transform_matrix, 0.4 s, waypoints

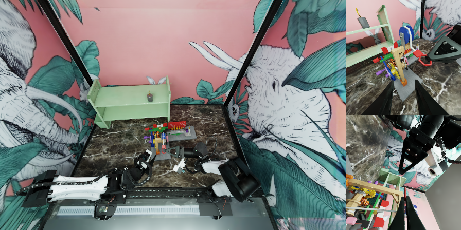R 195 -33 197, 6 100 5, -37 -2 93, 3. L 177 58 184, 86 -46 -23, -50 -86 -15, 41. Camera -106 -46 891, 63 -2 -77, -1 -100 2
right matrix: -0.926 -0.374 0.060 0.195 0.074 -0.023 0.997 -0.033 -0.371 0.927 0.049 0.197; gripper: 0.003
left matrix: 0.129 -0.495 0.859 0.177 -0.240 -0.856 -0.457 0.058 0.962 -0.148 -0.229 0.184; gripper: 0.041

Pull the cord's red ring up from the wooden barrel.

right matrix: -0.931 -0.354 0.085 0.200 0.090 0.002 0.996 -0.036 -0.353 0.935 0.030 0.185; gripper: 0.000
left matrix: 0.129 -0.495 0.859 0.177 -0.240 -0.856 -0.458 0.058 0.962 -0.147 -0.229 0.183; gripper: 0.040
